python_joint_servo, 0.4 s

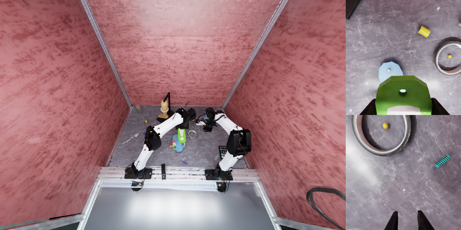R joints 8 101 81 -66 -3 -54, 335 -250 112, 6 4 -100, 89 -46 4, 23. L joints -49 128 130 -84 -11 -50, 324 -23 163, 24 2 -97, 3 -100 -1, 60. Camera -130 52 873, 64 0 -77, 1 -100 1
right.servo_j([0.147, 1.767, 1.414, -1.144, -0.046, -0.948])
right.gripper.move(0.023)
left.servo_j([-0.863, 2.236, 2.272, -1.459, -0.193, -0.878])
left.gripper.move(0.060)

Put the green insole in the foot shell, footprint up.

right.servo_j([0.094, 1.712, 1.379, -1.135, -0.085, -0.910])
right.gripper.move(0.021)
left.servo_j([-0.867, 2.299, 2.374, -1.474, -0.265, -1.007])
left.gripper.move(0.020)
